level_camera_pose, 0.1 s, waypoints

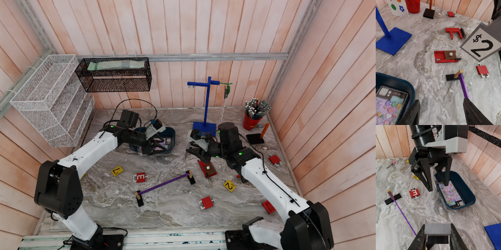R 7 640 410, -84 42 34, 32 -13 94, 28. L -113 696 460, 81 57 12, 27 -19 -94, 54. Camera 893, 0 77 64, 100 0 0
R502660353416542534532487594028 L472674365581557512527481406054

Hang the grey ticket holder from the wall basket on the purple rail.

R502660353416542534532486594022 L463678367565571527557478421054
